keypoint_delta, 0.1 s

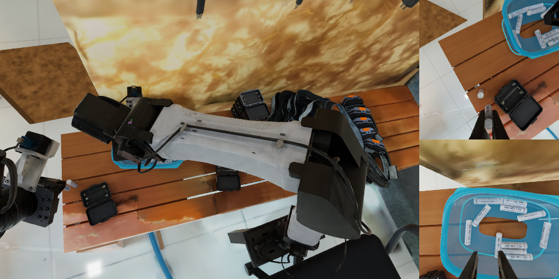R -81 539 206, -13 93 33, 98 7 18, 25. L -226 513 97, 18 86 49, 97 -6 -25, 9. Camera 615, 15 91 39, 99 -16 0

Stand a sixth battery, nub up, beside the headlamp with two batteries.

R502507501518506503528499497 L498507491483505499492502496
